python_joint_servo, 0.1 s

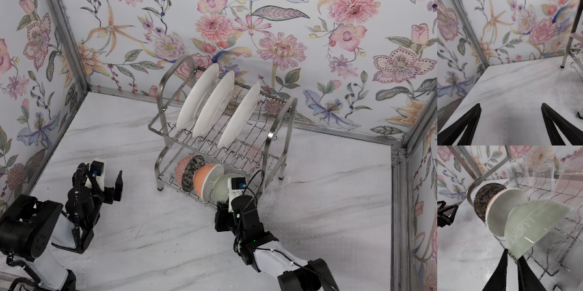R joints 37 88 39 19 -3 20, 333 -43 115, 66 56 -51, 46 -83 -33, 14. L joints -2 91 11 71 -8 9, 363 323 112, 98 13 -16, 10 -98 -18, 94. Camera -251 -175 1204, 58 14 -80, 24 -97 0
right.servo_j([0.643, 1.531, 0.674, 0.328, -0.052, 0.352])
right.gripper.move(0.014)
left.servo_j([-0.028, 1.590, 0.191, 1.232, -0.136, 0.157])
left.gripper.move(0.094)

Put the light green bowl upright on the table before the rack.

right.servo_j([0.633, 1.563, 0.631, 0.534, -0.109, 0.447])
right.gripper.move(0.000)
